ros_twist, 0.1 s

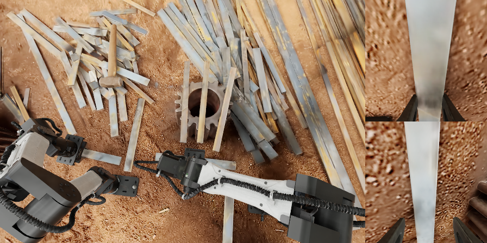R 116 3 29, 30 2 -95, 95 0 30, 63. L 102 438 13, 0 0 -100, 99 -11 0, 31. Camera 49 -5 727, 29 9 -95, 12 -99 -6

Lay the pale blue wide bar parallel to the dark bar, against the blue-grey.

right_twist: {linear: {x: -0.111, y: 0.004, z: 0.164}, angular: {x: 0.02, y: 0.03, z: -0.01}}
right_gripper: {position: 0.054}
left_twist: {linear: {x: 0.005, y: -0.003, z: 0.085}, angular: {x: 0.02, y: -0.02, z: -0.02}}
left_gripper: {position: 0.000}
